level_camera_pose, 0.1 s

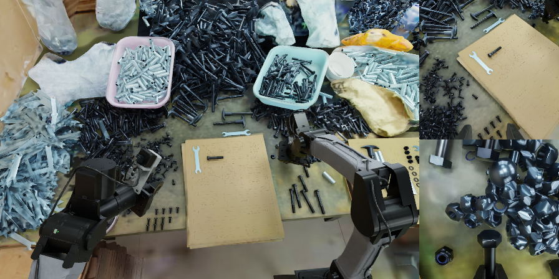R 281 840 384, 2 97 24, 99 2 -17, 10. L -145 601 211, 44 68 59, 80 0 -60, 34. Camera 870, -1 88 48, 100 1 0
R570710346502597524599502483010 L464650303544568559580500440034

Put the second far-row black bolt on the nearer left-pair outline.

R563695350496594535600503504000
